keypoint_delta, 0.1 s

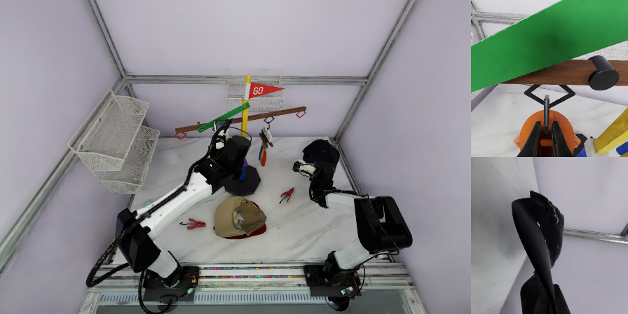R 407 738 569, 37 30 88, 9 -95 28, 4. L -54 530 517, -27 25 93, 96 0 28, 12. Camera 885, 1 77 64, 100 -1 0

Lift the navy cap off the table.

R500500500500495502499504499 L499504509494500498516500505
